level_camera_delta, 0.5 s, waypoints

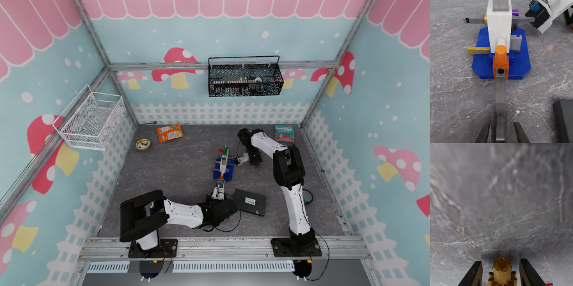R 238 857 550, 33 94 5, -14 0 99, 37. L 25 815 353, 16 50 85, 98 0 -18, 22. Camera 876, 0 78 63, 100 0 0

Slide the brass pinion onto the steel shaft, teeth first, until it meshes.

R500501501500499501465 L500500500
